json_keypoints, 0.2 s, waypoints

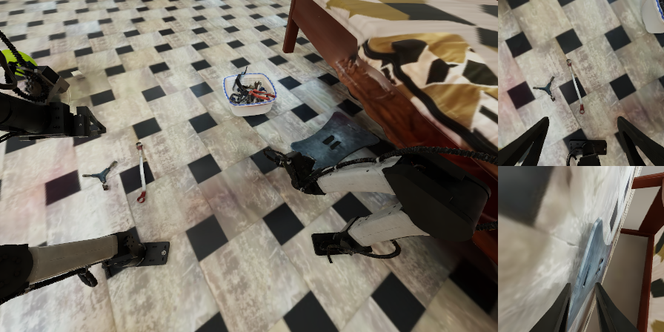R 322 -277 42, 75 -41 -52, 48 -20 85, 33. L 276 400 308, 48 0 -88, 3 -100 2, 94. Camera -27 -6 620, 50 -5 -86, -5 -100 3
{"right": {"points": [232.1, -228.2, 104.4, 309.5, -271.5, 19.4, 334.9, -282.2, 64.2]}, "left": {"points": [218.5, 400.3, 413.2, 277.4, 343.0, 308.8, 273.7, 457.0, 306.4]}}

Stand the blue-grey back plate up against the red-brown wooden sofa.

{"right": {"points": [246.0, -231.7, 87.9, 326.4, -271.9, 4.3, 350.6, -283.1, 49.1]}}
